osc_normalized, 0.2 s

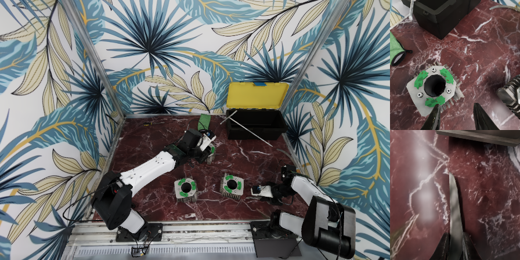R 139 -287 21, 4 39 -92, 100 -8 0, 18. L 320 -6 190, 45 -60 -66, -80 -61 1, 37. Camera -102 69 880, 62 -2 -78, -2 -100 1

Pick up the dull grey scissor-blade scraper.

[0.026, -0.012, 0.102, -0.032, 0.017, -0.077, 0.76, 0.000, 0.000, 0.000, 0.000, 0.000, 0.000, 0.20]
